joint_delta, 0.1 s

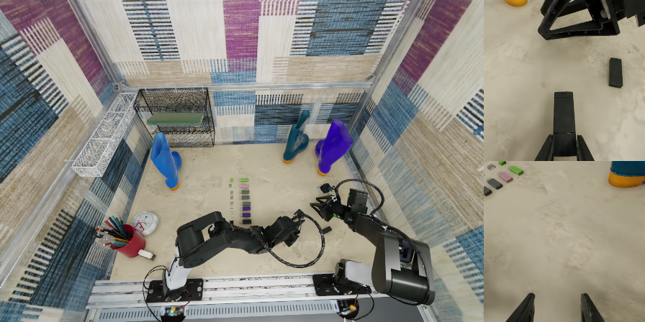R joints -16 72 24 1 -42 -36, 302 -274 82, 65 51 -56, 60 -80 -2, 40. L joints -70 116 59 23 -12 -8, 209 -169 60, 47 -69 -55, -83 -56 1, 18. Camera -120 53 896, 64 -1 -77, -3 -100 -1

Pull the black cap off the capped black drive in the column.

R557500484508493487501 L558412410502595570486
